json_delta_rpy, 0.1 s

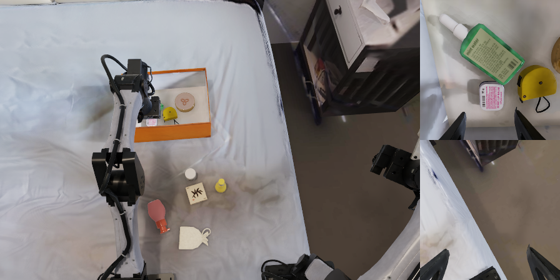R 220 -410 316, 41 -23 -88, -49 -87 0, 92. L 529 202 59, 17 -2 -99, -2 -100 1, 53. Camera 49 26 954, 39 -3 -92, -7 -100 0

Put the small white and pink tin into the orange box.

{"left": {"position": {"x": -5.0, "y": 0.5, "z": 22.3}, "rotation": {"roll": -0.2, "pitch": -1.2, "yaw": 0.0}, "grip": 0.59}}
